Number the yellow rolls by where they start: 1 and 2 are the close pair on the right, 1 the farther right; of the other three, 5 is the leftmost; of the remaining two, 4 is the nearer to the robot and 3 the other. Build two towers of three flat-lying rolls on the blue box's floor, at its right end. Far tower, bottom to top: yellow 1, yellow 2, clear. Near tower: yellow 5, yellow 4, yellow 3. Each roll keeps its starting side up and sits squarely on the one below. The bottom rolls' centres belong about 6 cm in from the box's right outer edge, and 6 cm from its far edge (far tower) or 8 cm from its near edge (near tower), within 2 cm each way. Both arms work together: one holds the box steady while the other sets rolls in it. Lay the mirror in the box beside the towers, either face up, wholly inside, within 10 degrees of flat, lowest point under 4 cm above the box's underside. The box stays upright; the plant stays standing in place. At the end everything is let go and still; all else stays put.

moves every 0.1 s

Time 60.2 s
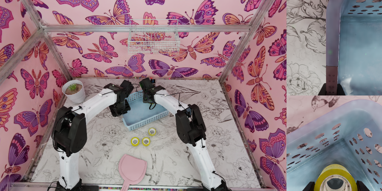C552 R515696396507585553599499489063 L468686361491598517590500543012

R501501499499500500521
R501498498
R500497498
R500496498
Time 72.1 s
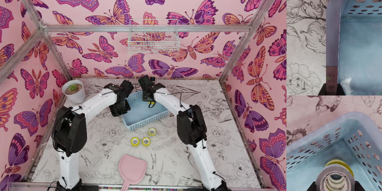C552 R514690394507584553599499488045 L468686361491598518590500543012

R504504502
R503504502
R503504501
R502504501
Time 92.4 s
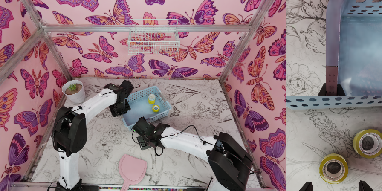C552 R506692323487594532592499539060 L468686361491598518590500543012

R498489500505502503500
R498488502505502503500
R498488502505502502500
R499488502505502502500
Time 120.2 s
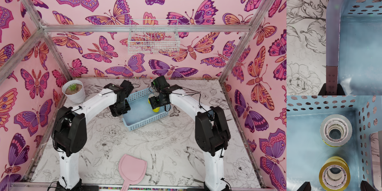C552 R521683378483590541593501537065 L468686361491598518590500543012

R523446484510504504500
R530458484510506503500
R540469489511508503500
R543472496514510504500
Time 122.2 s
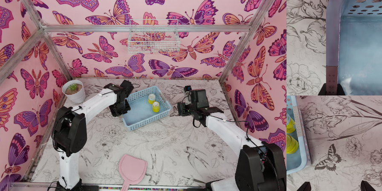C552 R557672364490575566599499516065 L468686361491598518590500543012

R499483504507500502500
R499484504507500502500
R499484503507500502500
R499484503506500502500
R499486503505500502500
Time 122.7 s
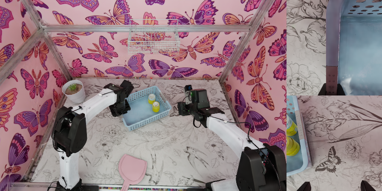C552 R557669365489572568599499516065 L468686361491598518590500543012

R499491503504500502500
R500496502
hold
hold
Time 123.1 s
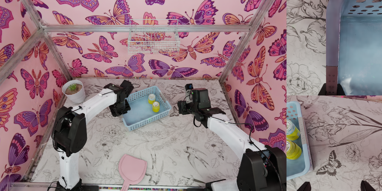C552 R557667366488570571599500516065 L468686361491598518590500543012

hold
R500502499
hold
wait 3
L500500500500500500540
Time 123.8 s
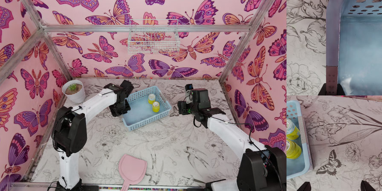C552 R557668365488570570599500516065 L468686361491598517590501543017

L500500500500500500540
L501500501500500499534
L506500504501500497506
L507500505502500496500
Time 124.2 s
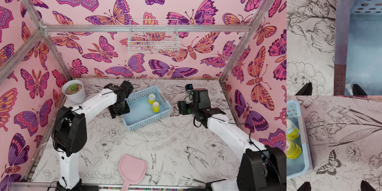C552 R557668365488570570599500516065 L466686360488598516590504543055

L507500505502501496500
L506499505502500496500
L505499503501500497500
L504479501
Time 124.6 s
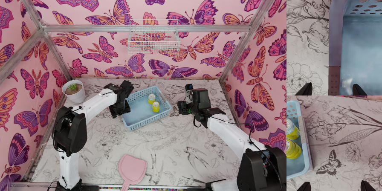C552 R557668365488570570599500516065 L467686361490598517590502543055

L503460500
L504453488499507499500
L505458474498513499500
L503476455495518501500
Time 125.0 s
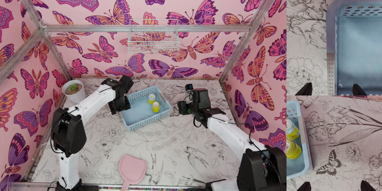C552 R557668365488570570599500516065 L468677359492598517592501539055

L506481448495522500500
L508485447497523499500
L509489451498522498500
L510492454499520498500
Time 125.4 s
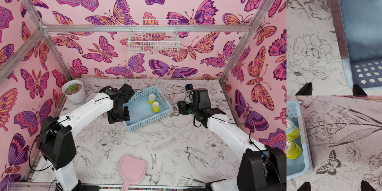C552 R557668365488570570599500516065 L470676342494599511598504518055

L511494457501518497500
L512496459501516497500
L511497459502514497500
L511497460502513497500
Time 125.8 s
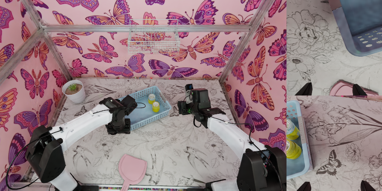C552 R557668365488570570599500516065 L472678327495599509600505502055

L511498459502513497500
L510498460501512496500
L510499460501511496500
L509500459501510496500
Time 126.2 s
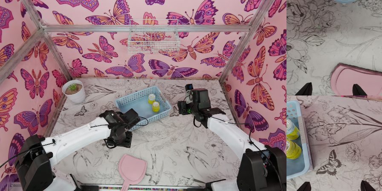C552 R557668365488570570599500516065 L474681313497600508599504487055

L509501459501509497500
L509502459501507497500
L508502459501504496500
L507503459501503496500
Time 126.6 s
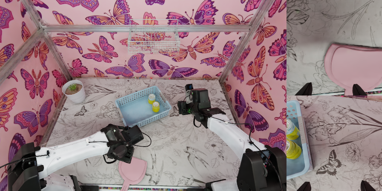C552 R557668365488570570599500516065 L476684299498600508597504476055

L506502459501502496500
L506502459501501496500
L505502462501500496500
L504500473500498497500
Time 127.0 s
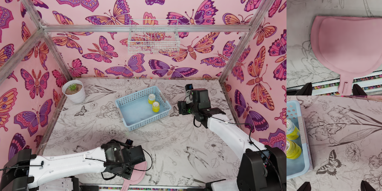C552 R557668365488570570599500516065 L477686285499600508595504469055

L503499478500498497500
L503499481500498497500
L502500480
L501499482501499497500
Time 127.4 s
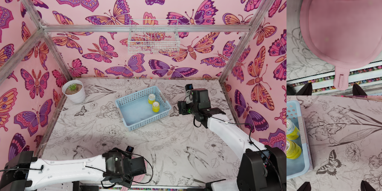C552 R557668365488570570599500516065 L478688279499600507595503468055

L501498486501498497500
L501497489501498497500
L501497491501498497500
L501497491501498497500
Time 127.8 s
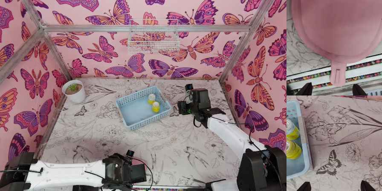C552 R557668365488570570599500516065 L478689275500600507595503468055

L500497491500499498500
L500496492
L500496495
L499496497
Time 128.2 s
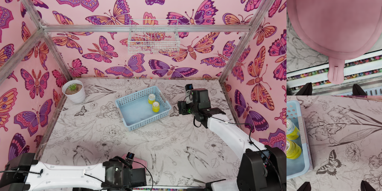C552 R557668365488570570599500516065 L479689273500600507595502468055

L499496498
L499496498
L499496498
L499496498
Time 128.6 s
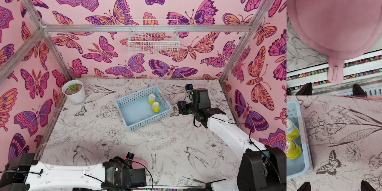C552 R557668365488570570599500516065 L479689273500600507595502468055

L498496499
L498497499
L498498499
hold
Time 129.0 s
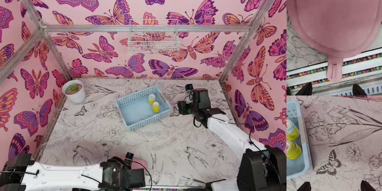C552 R557668365488570570599500516065 L479688272502600507595500469055

L498500500
hold
hold
hold
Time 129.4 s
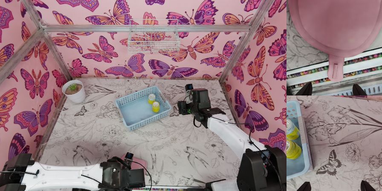C552 R557668365488570570599500516065 L478688272502600507595501469055

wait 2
L502513499
L502522499
L503529498
L506528498
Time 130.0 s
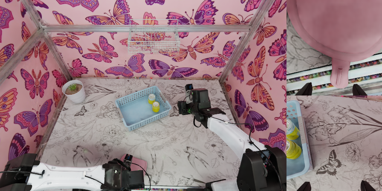C552 R557668365488570570599500516065 L476694272499600507595503468055

L510518499
L510515499501500497500
L509513500501500497500
L506515500
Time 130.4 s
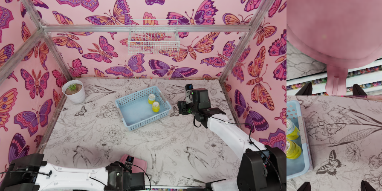C552 R557668365488570570599500516065 L478697271501600507595502468055

L505514500
L505513500
L505512500
L504513500
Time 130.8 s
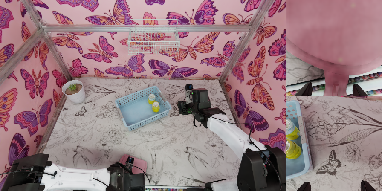C552 R557668365488570570599500516065 L478701271501600507595501468055

L504511501
L503508501
L503505501
L503504501
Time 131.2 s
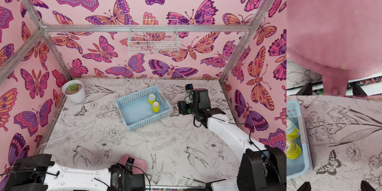C552 R557668365488570570599500516065 L478702271502600507595501468055

L502504501
L501504500
L501503500
L500502500
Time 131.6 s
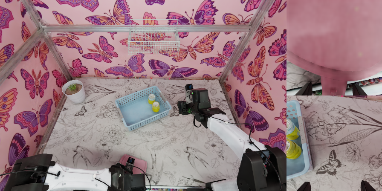C552 R557668365488570570599500516065 L479703271502600507595501468055

L500502500
L500502500
L500502500
L500502501
L500502500
L500502500
L500502500
L500502500
L500502500500500500460
L500502501500500500460
L499502500500500501462
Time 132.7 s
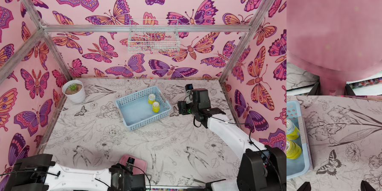C552 R557668365488570570599500516065 L479703271502600508595501468032

L500502500500500500468
L500502500500500500468
L500502500500500500468
L500498500
L500494500
L500487501
L500481501
L502472505501498500490
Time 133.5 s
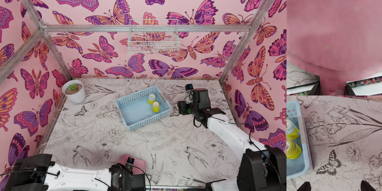C552 R557668365488570570599500516065 L478702271500600507595502468032

L505465508502496499490
L509459517505490498490
L509457524508485499490
L508457532510481501490
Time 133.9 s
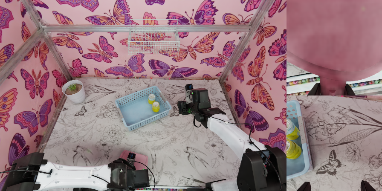C552 R557668365488570570599500516065 L483691275502599510597501476032

L507458535511479502490
L505461536512478503490
L503464536512478504490
L502462545512479504490
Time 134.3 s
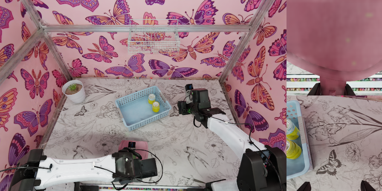C552 R557668365488570570599500516065 L488681284499598520600502497032

L501460555511479504490
L499465557510483504490
L495473553508488504490
L493479547506492505490
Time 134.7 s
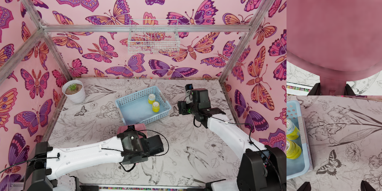C552 R557668365488570570599500516065 L491672301494596526599501517032

L495485547505494504490
L498488549505496504490
L499490548505497503490
L501492549506497503490
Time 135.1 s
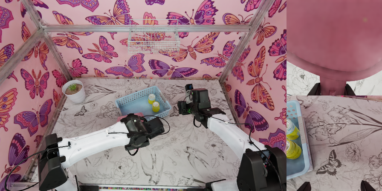C552 R557668365488570570599500516065 L491671315490595528597503525032

L502493549506497502490
L502493550506497502490
L503494551506497502490
L503494552506496502490
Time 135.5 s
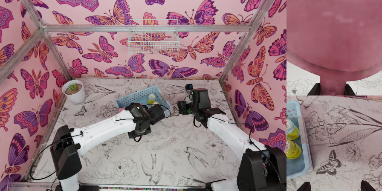C552 R557668365488570570599500516065 L493672329487595530595503531032

L503494551506496502490
L502494551506496502490
L500494549506496502490
L499494546505496503490
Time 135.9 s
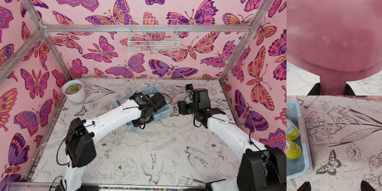C552 R557668365488570570599500516065 L497673344486594533593501537032

L497494534504498503490
L496494529504499503490
L494494524503499504490
L496492525504499503490
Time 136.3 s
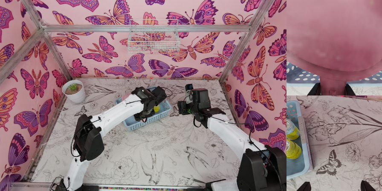C552 R557668365488570570599500516065 L498673352485593534592500540032

L495493524503498503490
L494494519503499504490
L494494517502499504490
L493495515502499503490
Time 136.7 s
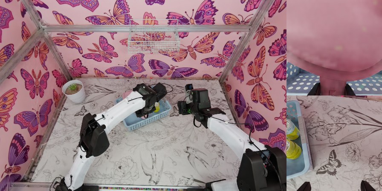C552 R557668365488570570599500516065 L499673357484592535591500542032

L493494515502499503490
L492495514502499503490
L493494514503500503490
L493495511503500503490
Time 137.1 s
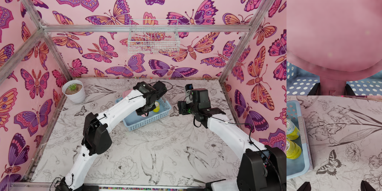C552 R557668365488570570599500516065 L499673360484592535590500543032

L493494509502500503490
L494494508502500503490
L494494508502500503490
L493494506502500503490
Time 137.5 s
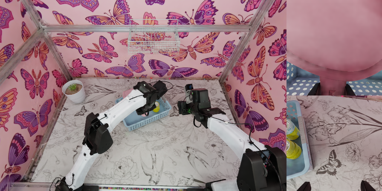C552 R557668365488570570599500516065 L499673360483592535590500543032

L493494506502500503490
L494495506502501502490
L496496504
L498499502
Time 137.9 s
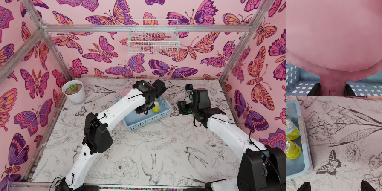C552 R557668365488570570599500516065 L497672362481591536590501543032

hold
hold
hold
L500506500499499498490
